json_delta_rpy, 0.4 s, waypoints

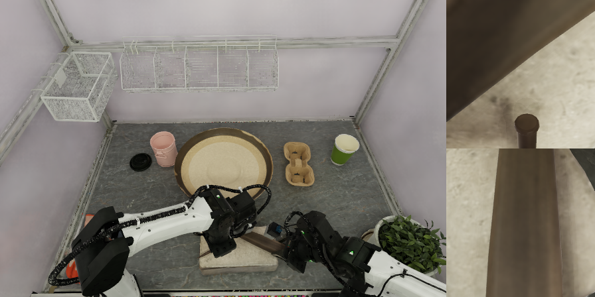R 139 -110 86, 27 60 -76, 91 -42 0, 31. L 147 63 97, -1 1 -100, -90 -43 0, 9. Camera -115 37 877, 63 1 -78, -1 -100 -2

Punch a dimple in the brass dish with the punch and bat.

{"right": {"position": {"x": 0.1, "y": -0.6, "z": -2.6}, "rotation": {"roll": -0.3, "pitch": 0.2, "yaw": 0.1}, "grip": 0.00}, "left": {"position": {"x": -0.4, "y": 0.8, "z": -12.5}, "rotation": {"roll": -0.1, "pitch": 0.0, "yaw": 0.0}, "grip": 0.00}}
